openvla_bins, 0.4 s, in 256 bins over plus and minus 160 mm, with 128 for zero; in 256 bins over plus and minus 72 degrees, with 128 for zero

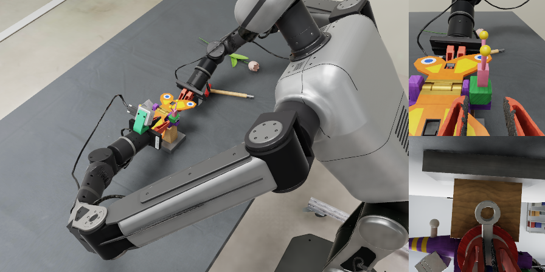R -85 -93 1301, -53 83 -17, 83 46 -33, 6. L -123 -39 1148, 56 -48 68, 82 42 -38, 25. Camera 983, 0 -67 -74

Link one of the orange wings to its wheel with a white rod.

123 130 122 128 128 128 0 128 128 128 128 128 128 68
